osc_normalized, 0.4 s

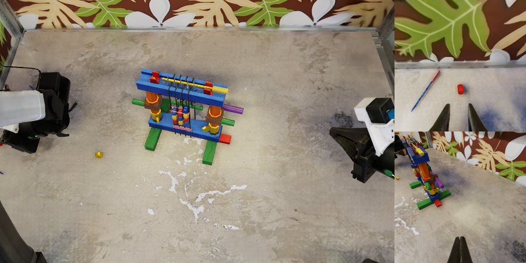R 277 -265 186, 69 60 -41, 66 -75 0, 0. L 342 469 49, 1 86 -51, 100 -2 0, 22. Camera -6 -5 720, 48 1 -88, 1 -100 -1

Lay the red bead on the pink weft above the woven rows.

[0.000, 0.000, 0.000, 0.000, 0.000, 0.000, 1.00, 0.008, 0.038, -0.046, 0.001, -0.005, 0.043, 0.53]
